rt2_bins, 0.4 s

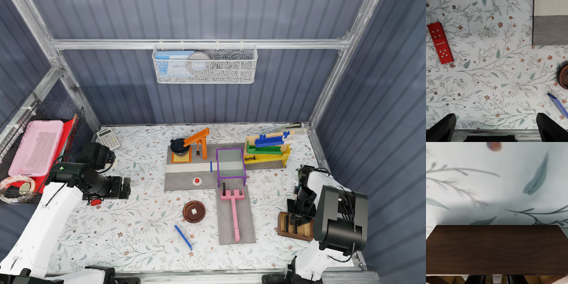R 206 -360 33, -25 5 -97, -22 -98 1, 20. L 254 284 218, 29 1 -96, 0 -100 -1, 88. Camera -113 -45 925, 63 0 -78, -2 -100 -1

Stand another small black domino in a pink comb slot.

0 128 128 128 128 128 128 198 128 128 128 128 128 128 0
